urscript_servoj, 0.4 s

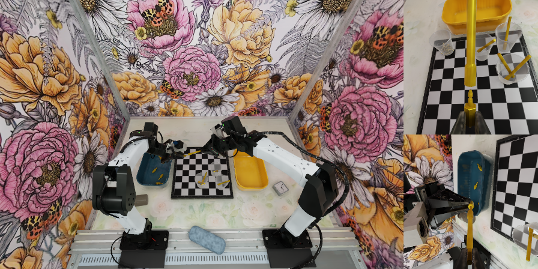R joints 38 98 85 -31 -32 56, 312 52 241, 16 79 -59, 1 -60 -80, 6. L joints -3 96 72 -53 51 86, 327 157 174, 10 -79 -60, -99 1 -17, 11. Camera -126 68 879, 64 -1 -77, -1 -100 1
servoj([0.6629, 1.7102, 1.4875, -0.5445, -0.5569, 0.9742]) # right
rq_move(239) # right
servoj([-0.0533, 1.6711, 1.2521, -0.9262, 0.8969, 1.5009]) # left
rq_move(225) # left

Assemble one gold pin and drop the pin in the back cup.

rq_move(255) # right
servoj([-0.0609, 1.6656, 1.2590, -0.9261, 0.9043, 1.4959]) # left
rq_move(255) # left
